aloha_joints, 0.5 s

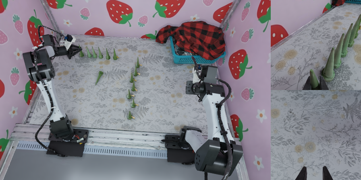R joints -7 55 46 -47 -4 -6, 259 -327 156, 56 0 -83, -1 -100 0, 22. L joints 22 138 101 -17 65 54, 555 359 76, 56 -76 -34, -81 -58 -5, 12. Camera -186 -38 876, 49 1 -87, 6 -100 2
[0.378, 2.416, 1.770, -0.288, 1.142, 0.949, 0.13, -0.129, 0.963, 0.803, -0.812, -0.070, -0.105, 0.24]

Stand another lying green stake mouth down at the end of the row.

[0.392, 2.445, 1.714, -0.079, 1.198, 0.840, 0.00, -0.129, 0.963, 0.803, -0.812, -0.070, -0.105, 0.24]
